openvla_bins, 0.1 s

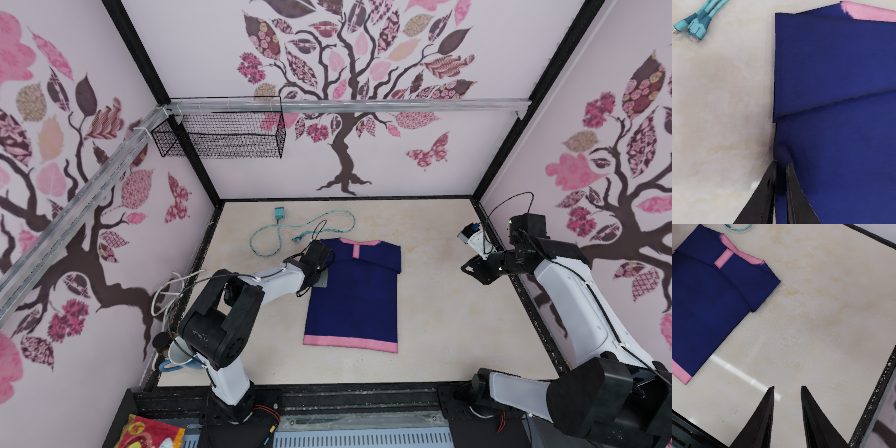R 375 122 708, -24 24 94, 86 -40 32, 28. L -73 178 869, 5 19 98, 99 8 -6, 12. Camera 799, -1 -64 -77

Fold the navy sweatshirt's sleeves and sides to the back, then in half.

128 128 128 128 128 128 75 130 121 120 129 128 128 22
